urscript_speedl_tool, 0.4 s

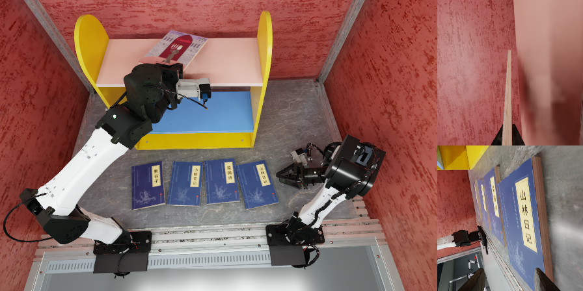R 217 854 334, -89 43 12, 43 90 -7, 45. L -119 462 504, 25 16 95, -7 99 -15, 5. Camera 919, -2 87 49, 100 2 0

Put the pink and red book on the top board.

speedl(in_tool([0.000, 0.000, 0.000, 0.00, 0.00, 0.00]), a=5) # right
rq_move(130) # right
speedl(in_tool([0.003, -0.021, 0.009, -0.02, -0.01, -0.04]), a=5) # left
rq_move(255) # left
